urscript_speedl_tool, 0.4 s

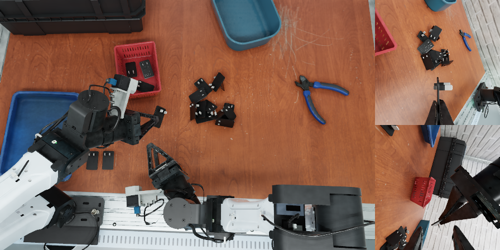R -64 739 137, -51 18 84, -25 -97 6, 38. L -71 728 211, 74 56 37, 67 -66 -34, 2. Camera 855, 2 96 26, 100 -2 0

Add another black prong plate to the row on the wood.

speedl(in_tool([0.000, 0.000, 0.000, 0.00, 0.00, 0.00]), a=5) # right
rq_move(152) # right
speedl(in_tool([-0.057, -0.035, -0.025, -0.18, 0.01, -0.10]), a=5) # left
rq_move(255) # left
